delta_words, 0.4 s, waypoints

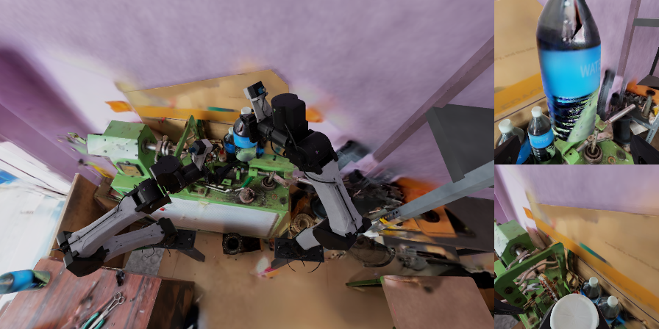R 8 452 435, -58 34 74, 79 0 62, 27. L -67 571 366, 78 9 61, 62 0 -79, 93. Camera 1033, 2 86 51, 100 -2 0

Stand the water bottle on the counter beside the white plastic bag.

R up 9 away 2 tipaway 2 tipleft 1 close 27 L right 0 tipaway 0 open 1
